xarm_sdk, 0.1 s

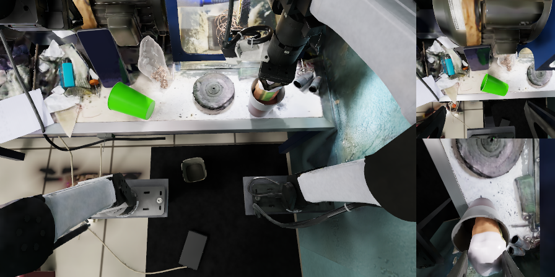R 259 -145 532, 1 1 -100, 96 -27 1, 36. L 274 247 697, 47 -3 -88, -2 -100 2, 92. Camera -8 1 975, 28 -1 -96, -3 -100 0
right.set_servo_cartesian([258.6, -144.8, 531.8, 179.4, -0.5, 74.1])
right.set_gripper_position(334)
left.set_servo_cartesian([274.1, 247.3, 697.0, 178.9, -28.1, -0.9])
left.set_gripper_position(850)

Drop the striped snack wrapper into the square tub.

right.set_servo_cartesian([258.3, -143.9, 587.2, 172.9, -4.3, 74.4])
right.set_gripper_position(307)
left.set_servo_cartesian([274.2, 247.3, 697.1, 178.9, -28.1, -0.9])
